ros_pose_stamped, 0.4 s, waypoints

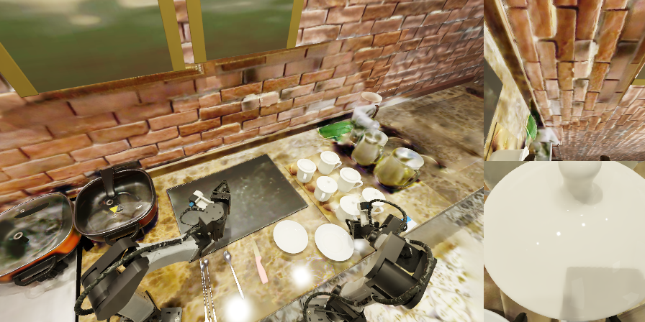R 306 -485 73, 79 2 -62, 3 -100 0, 49. L 373 59 253, 99 -16 -2, 2 -1 100, 40. Camera -109 25 900, 69 -4 -72, -4 -100 1
right_pose: {position: {x: 0.3058, y: -0.4855, z: 0.0728}, orientation: {x: -0.899, y: -0.014, z: -0.437, w: 0.006}}
right_gripper: {position: 0.0493}
left_pose: {position: {x: 0.3734, y: 0.0595, z: 0.2528}, orientation: {x: 0.544, y: 0.461, z: 0.457, w: 0.531}}
left_gripper: {position: 0.0404}

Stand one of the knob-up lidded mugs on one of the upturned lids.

right_pose: {position: {x: 0.3072, y: -0.4883, z: 0.0678}, orientation: {x: -0.902, y: -0.004, z: -0.431, w: 0.001}}
right_gripper: {position: 0.0482}
left_pose: {position: {x: 0.3734, y: 0.0595, z: 0.2528}, orientation: {x: 0.544, y: 0.462, z: 0.456, w: 0.532}}
left_gripper: {position: 0.0413}
